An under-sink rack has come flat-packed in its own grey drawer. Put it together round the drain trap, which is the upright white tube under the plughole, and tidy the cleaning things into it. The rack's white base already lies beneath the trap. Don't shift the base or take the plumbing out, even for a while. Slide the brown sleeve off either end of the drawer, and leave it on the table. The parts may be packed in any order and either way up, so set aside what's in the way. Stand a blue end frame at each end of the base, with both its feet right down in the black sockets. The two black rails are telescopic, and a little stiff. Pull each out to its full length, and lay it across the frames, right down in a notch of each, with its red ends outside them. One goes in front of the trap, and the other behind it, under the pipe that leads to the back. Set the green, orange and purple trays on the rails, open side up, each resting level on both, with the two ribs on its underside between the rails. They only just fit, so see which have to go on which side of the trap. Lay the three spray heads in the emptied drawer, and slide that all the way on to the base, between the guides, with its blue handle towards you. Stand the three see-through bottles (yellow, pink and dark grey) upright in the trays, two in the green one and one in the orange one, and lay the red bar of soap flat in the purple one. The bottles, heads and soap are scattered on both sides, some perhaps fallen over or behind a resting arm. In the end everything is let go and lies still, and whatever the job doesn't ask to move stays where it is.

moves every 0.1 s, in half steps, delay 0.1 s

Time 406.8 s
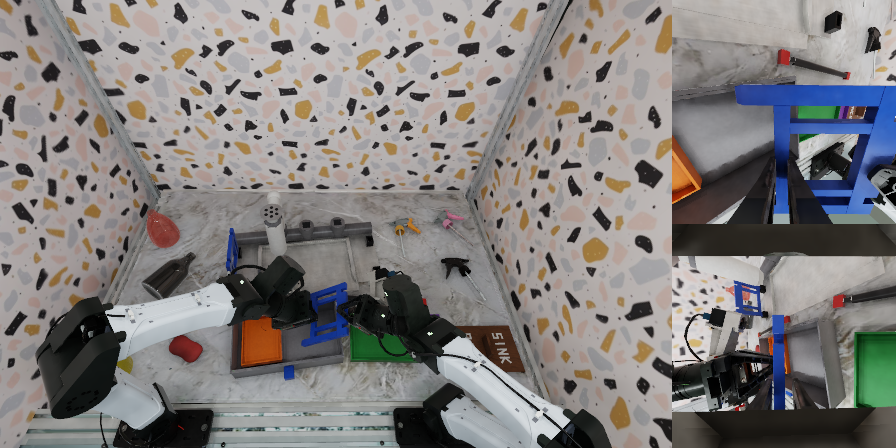C550 R506682336425552541557582500017 L490693336554583515584445501012

R504506502500502498491
R504506502500502496491
R504506502500502496491
R504506502
R504506502
R504506502
R504506502
R504506502
R504506502
R504504502
R504504502
R504504502
R504504502
R504504502
R504504502
R504504502
R504504502
R504504502
R504502502
R504504502
R504504502
R504504502
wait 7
L498502498500500500524
L498502498500500500524
L498502498500500500518
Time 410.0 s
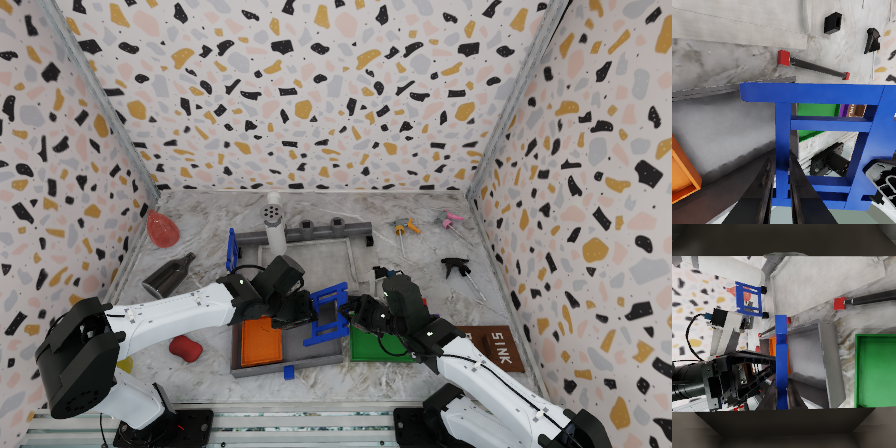C550 R508684337429556543561579499010 L490693336554583515584445502025

R478472493499492518491
R485466511499492510491 L482476499
R492460533498490500491 L462454496
R499452552499490490491 L444434493
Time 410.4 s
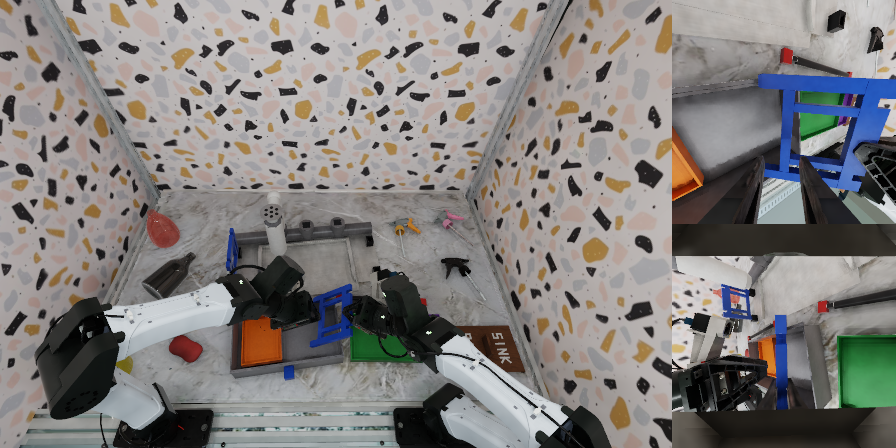C550 R510686338433559544565576498010 L489692336553583515584446503034

R494452540504488496491 L454442497
R494456538506484492491 L446458503506502496500
R496452542506482492491 L438470509510500491500
R497448560505484486491 L421472516513496487500
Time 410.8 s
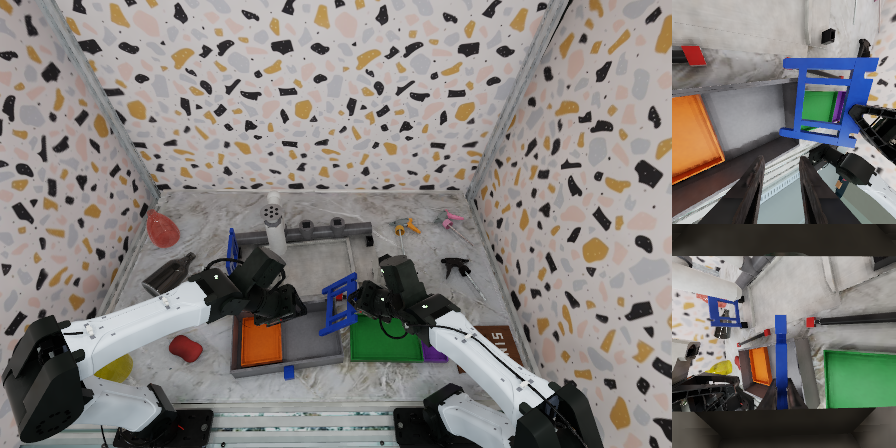C550 R513684346440568542574567496010 L481684336554582518583444504034

R493452548508486494491 L438480509511498489500
R490460543508484492491 L442484509511502489500
R492468544505486490491 L441490513513502487500
R493466558505486486491 L423492520515498485500
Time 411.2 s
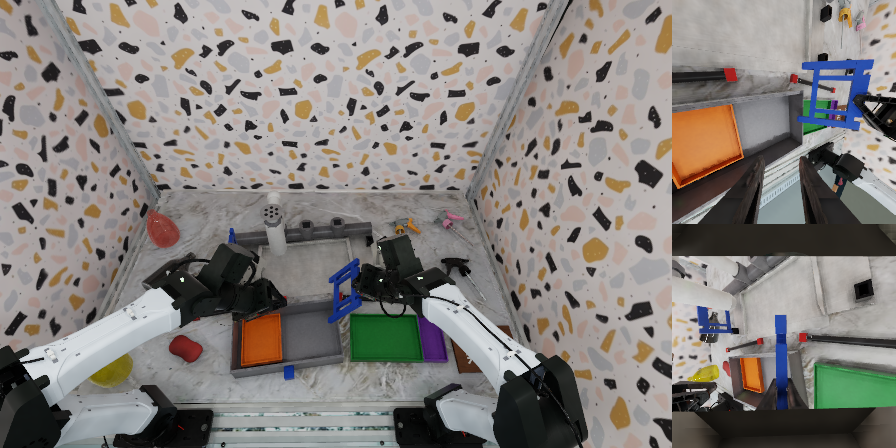C550 R515682354448575541582557499010 L469681339557578526579440506034

R491464549506488492491 L445486515515502487500
R493466556505488488491 L480484507514508491500
R496472568505488480491 L504490500510512493500
R494476566505490484491 L508496498506510496500
